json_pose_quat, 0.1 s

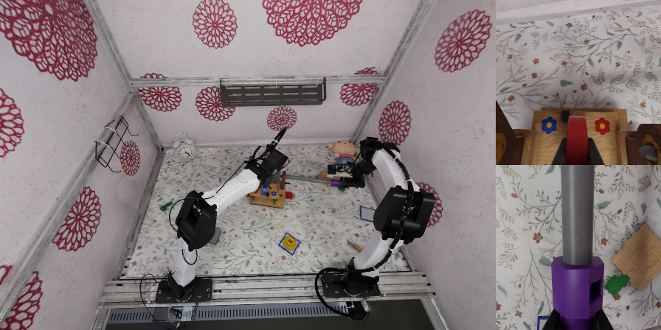R 357 -346 162, 14 23 -96, 98 -20 9, 22. L 420 -29 187, 69 -13 -71, -20 -98 -1, 14. Camera -133 65 891, 64 -1 -77, -3 -100 -1
{"right": {"position": [0.357, -0.346, 0.162], "rotation": [0.046, -0.763, -0.632, -0.126], "gripper": 0.022}, "left": {"position": [0.420, -0.029, 0.187], "rotation": [0.034, 0.920, -0.093, 0.378], "gripper": 0.014}}

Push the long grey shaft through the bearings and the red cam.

{"right": {"position": [0.358, -0.338, 0.161], "rotation": [0.046, -0.765, -0.629, -0.128], "gripper": 0.000}, "left": {"gripper": 0.000}}
